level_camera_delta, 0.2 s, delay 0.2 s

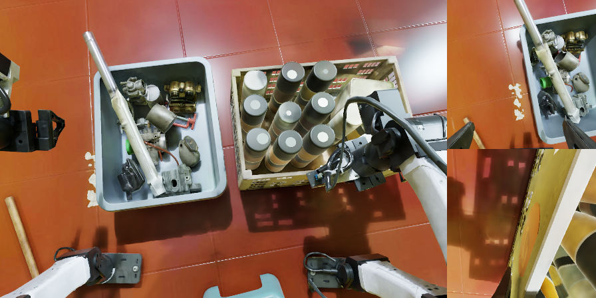R 264 644 120, -11 99 -3, -32 0 95, 14. L -346 488 182, 2 88 47, 100 0 -5, 92. Camera 799, 0 96 26, 100 0 0

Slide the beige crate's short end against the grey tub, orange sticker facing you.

R454481538506478510486 L500500500
